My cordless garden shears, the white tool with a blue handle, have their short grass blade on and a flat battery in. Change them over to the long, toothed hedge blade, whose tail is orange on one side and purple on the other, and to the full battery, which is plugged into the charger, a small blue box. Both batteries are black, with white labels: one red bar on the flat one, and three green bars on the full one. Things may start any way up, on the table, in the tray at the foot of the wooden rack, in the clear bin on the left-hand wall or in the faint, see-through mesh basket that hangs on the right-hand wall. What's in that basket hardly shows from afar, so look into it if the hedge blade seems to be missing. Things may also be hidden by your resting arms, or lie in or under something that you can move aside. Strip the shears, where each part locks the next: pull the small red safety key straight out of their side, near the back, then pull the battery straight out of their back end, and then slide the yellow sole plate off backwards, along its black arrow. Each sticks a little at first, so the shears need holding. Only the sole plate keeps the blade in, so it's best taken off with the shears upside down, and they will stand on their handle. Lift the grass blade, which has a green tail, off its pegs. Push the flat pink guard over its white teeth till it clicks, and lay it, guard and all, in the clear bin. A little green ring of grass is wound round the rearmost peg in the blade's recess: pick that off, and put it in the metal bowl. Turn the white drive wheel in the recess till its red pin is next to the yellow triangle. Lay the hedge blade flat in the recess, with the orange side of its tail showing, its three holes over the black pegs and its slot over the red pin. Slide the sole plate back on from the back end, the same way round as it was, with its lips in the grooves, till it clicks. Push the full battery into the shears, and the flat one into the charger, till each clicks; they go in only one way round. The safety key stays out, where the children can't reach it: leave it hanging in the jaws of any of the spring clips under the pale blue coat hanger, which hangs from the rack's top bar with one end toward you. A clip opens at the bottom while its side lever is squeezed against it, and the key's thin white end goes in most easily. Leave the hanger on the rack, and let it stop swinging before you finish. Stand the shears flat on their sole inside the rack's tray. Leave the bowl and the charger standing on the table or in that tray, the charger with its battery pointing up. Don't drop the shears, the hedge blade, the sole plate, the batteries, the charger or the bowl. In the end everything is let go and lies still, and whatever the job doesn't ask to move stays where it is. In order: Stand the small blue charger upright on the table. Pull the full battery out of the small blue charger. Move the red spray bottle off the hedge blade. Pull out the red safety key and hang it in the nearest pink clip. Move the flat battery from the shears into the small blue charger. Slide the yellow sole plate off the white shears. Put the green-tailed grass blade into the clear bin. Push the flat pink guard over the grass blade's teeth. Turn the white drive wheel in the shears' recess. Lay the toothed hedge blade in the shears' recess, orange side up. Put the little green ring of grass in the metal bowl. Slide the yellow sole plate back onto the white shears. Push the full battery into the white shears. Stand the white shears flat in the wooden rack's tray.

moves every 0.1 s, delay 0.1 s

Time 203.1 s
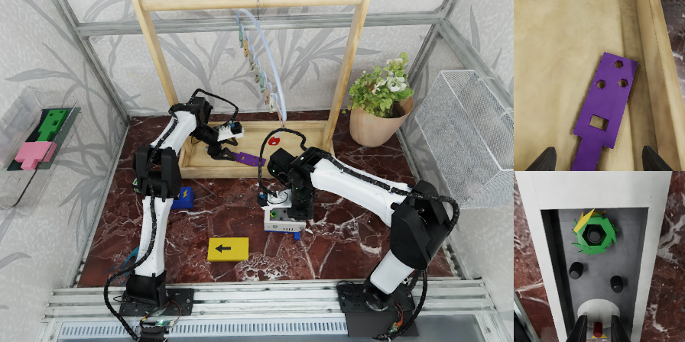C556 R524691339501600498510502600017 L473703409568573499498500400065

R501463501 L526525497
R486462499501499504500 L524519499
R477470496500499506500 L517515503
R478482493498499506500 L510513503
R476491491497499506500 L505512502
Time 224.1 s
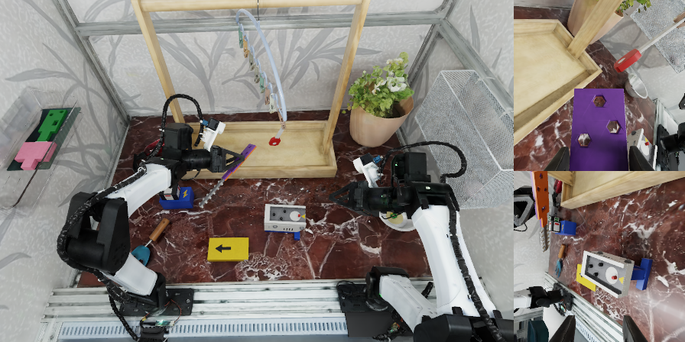C556 R544665337423556532562578512035 L482667375591531529542436436045

R465474501505495523500 L501445498507484482490
R462472504505495525500 L501443499507480480490
R464476503505495524500 L502445494505478478490
R470474505506496522500 L502444494505476476490
R476472508507497520500 L501442498505474474490
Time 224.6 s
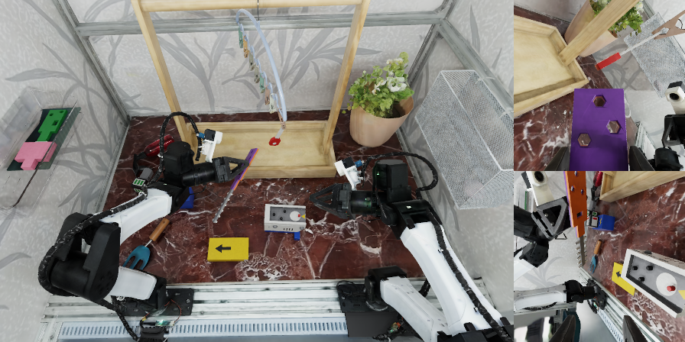C556 R530662336410535526539591514035 L486664367589520541541423450044

R478472507507497518500 L499443500505473473490
R478474505508497518500 L497443501505472472490
R479475505508497517500 L495443501505471472490
R479477505507497517500 L494442501505470471490
R480475506508497517500 L492442501505469470490
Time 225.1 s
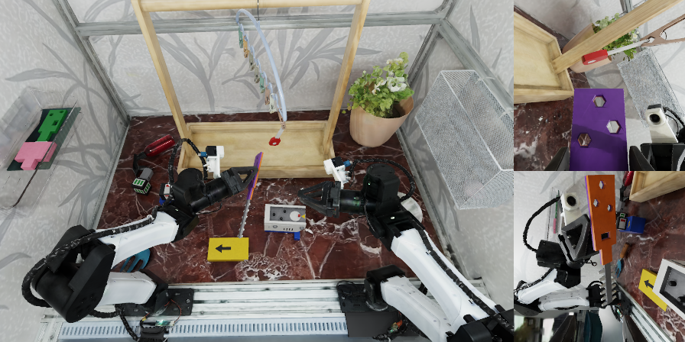C556 R521660337404517523520597515035 L493663360580509559535412466044

R487476505508499514500 L486444507506475474490
R489476504509500513500 L483445508506475475490
R490475503510500513500 L482447508505476475490
R488479502508500512500 L486451503505478476490
R492482502507501509500 L486456503505483480490
